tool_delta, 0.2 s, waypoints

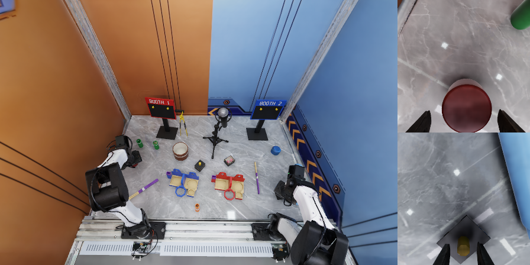R 427 860 281, 17 97 19, 77 -1 -64, 30. L -391 845 464, -19 93 33, 87 0 49, 72. Camera 892, 0 78 63, 100 1 0

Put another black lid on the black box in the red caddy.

R501499506500500501501 L500500500500500500499
